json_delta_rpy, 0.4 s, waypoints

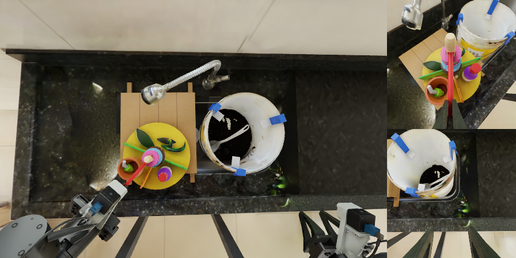R 287 -321 261, 57 0 -82, 0 -100 0, 50. L 359 126 248, 54 -47 -70, -66 -75 -1, 7. Camera 459 -10 692, 8 -7 -99, -1 -100 6

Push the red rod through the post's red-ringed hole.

{"right": {"position": {"x": 0.5, "y": 0.7, "z": 0.0}, "rotation": {"roll": 0.1, "pitch": -0.3, "yaw": -0.2}}, "left": {"position": {"x": 7.7, "y": -7.0, "z": -0.1}, "rotation": {"roll": 0.4, "pitch": 0.6, "yaw": 0.6}, "grip": 0.00}}
